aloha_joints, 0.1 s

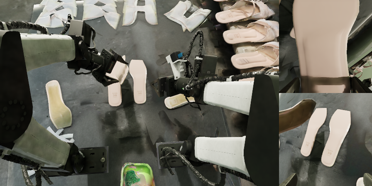R joints -9 89 20 5 -36 -13, 267 -129 185, 46 52 -72, 33 -85 -41, 93. L joints -7 106 53 -27 42 -56, 306 33 212, 4 -68 -73, 69 -51 52, 74. Camera 46 -8 749, 30 -5 -95, -6 -100 3
[-0.127, 1.845, 0.927, -0.473, 0.734, -0.973, 0.78, -0.161, 1.551, 0.353, 0.096, -0.630, -0.222, 0.99]

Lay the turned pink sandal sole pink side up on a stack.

[-0.204, 1.834, 0.824, -0.268, 0.399, -0.778, 0.63, -0.110, 1.593, 0.334, 0.177, -0.285, 0.221, 1.00]
